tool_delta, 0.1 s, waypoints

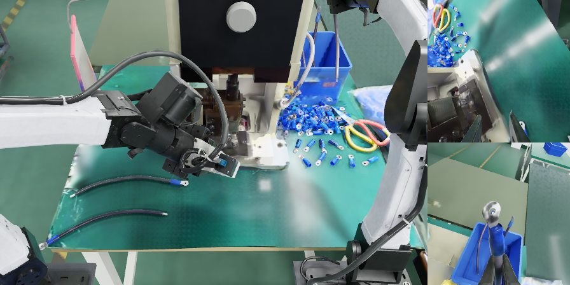R 285 389 819, -16 46 88, 95 -18 27, 7. L 5 566 455, 59 77 24, -38 53 -76, 29. Camera 708, 1 74 67, 100 -2 0

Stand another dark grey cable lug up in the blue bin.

R532523541484512500493 L459528471489482474499
